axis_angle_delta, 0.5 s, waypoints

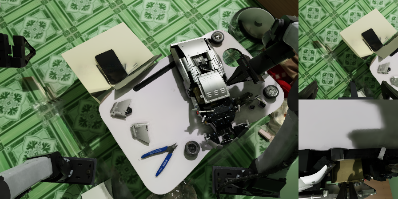R 320 -246 60, -34 64 -69, -91 -42 7, 6. L 274 345 310, 45 -1 -89, 0 -100 1, 93. Camera 52 0 746, 27 4 -96, 6 -100 -2

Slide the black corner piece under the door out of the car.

right position: -0.7 -0.3 -0.1; rotation: -0.40 -0.73 -0.56 1.3; gripper: 4.4
